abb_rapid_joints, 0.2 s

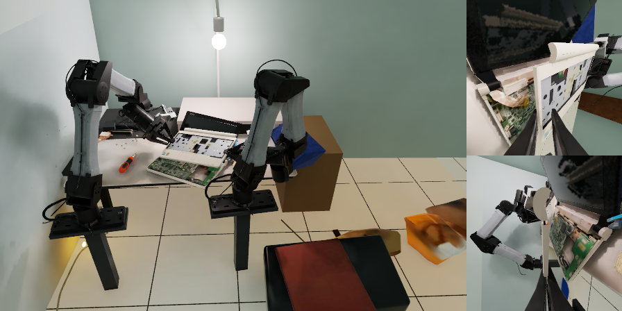R joints -62 106 29 -87 -56 -87, 146 -205 98, 49 86 -15, 8 -21 -97, 3. L joints -20 119 82 -63 52 25, 283 -18 75, -37 -71 -60, -48 -41 78, 23. Camera -758 -60 725, 81 -15 -57, -18 -98 0
T_ROB_R: MoveAbsJ [-62.5,106.4,29.3,-87.0,-56.0,-87.0], vmax, fine, tool0;
T_ROB_R: g_MoveTo 3.0;
T_ROB_L: MoveAbsJ [-20.2,119.2,82.3,-62.9,52.4,25.2], vmax, fine, tool0;
T_ROB_L: g_MoveTo 22.6;

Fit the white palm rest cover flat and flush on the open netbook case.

T_ROB_R: g_MoveTo 0.0;
T_ROB_L: MoveAbsJ [-20.0,119.3,81.6,-61.1,52.9,24.1], vmax, fine, tool0;
T_ROB_L: g_MoveTo 17.6;
